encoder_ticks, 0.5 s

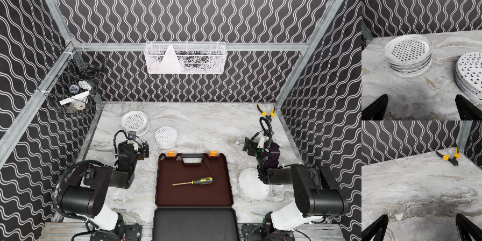R joints -2 90 23 46 4 9, 395 -330 89, 92 -10 -37, -16 -98 -13, 95. L joints -9 91 20 49 -8 0, 385 269 85, 93 0 -36, -2 -100 -6, 95. Camera -123 48 879, 64 0 -77, 0 -100 0
2027,3072,2309,2569,2094,2152,95,1946,3080,2281,2604,1953,2049,95

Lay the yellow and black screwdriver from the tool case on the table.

1992,2891,2330,2241,2042,2112,83,1897,2918,2342,2279,2024,2071,89
